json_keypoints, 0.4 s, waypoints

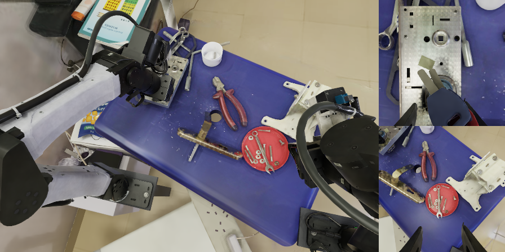R 162 -117 223, 48 28 -83, 41 -91 -7, 46. L 302 238 76, 34 -5 -94, -14 -99 0, 56. Camera 33 35 664, 27 16 -95, 20 -97 -10
{"right": {"points": [103.7, -151.4, 322.8, 147.8, -87.3, 225.6, 175.3, -147.3, 221.0]}, "left": {"points": [261.6, 244.0, 188.4, 296.6, 200.4, 75.7, 307.6, 275.3, 75.5]}}

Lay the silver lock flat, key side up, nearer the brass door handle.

{"right": {"points": [101.8, -147.0, 319.3, 148.7, -84.1, 222.7, 174.8, -144.6, 218.6]}, "left": {"points": [263.0, 243.1, 179.9, 298.2, 200.7, 66.9, 308.8, 275.0, 67.2]}}
